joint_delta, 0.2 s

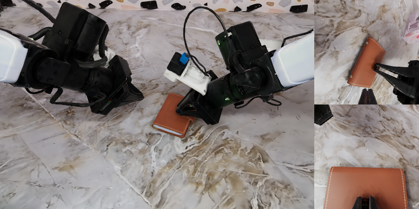R joints 29 102 47 -1 -30 -33, 301 -44 37, 20 68 -71, 95 -30 -1, 9. L joints -32 88 43 -4 19 -61, 288 53 86, 36 -62 -70, 22 -67 71, 0. Camera -120 -14 517, 67 4 -74, 5 -100 -1

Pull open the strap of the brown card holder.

R421607677190371121498 L454582533575543421500
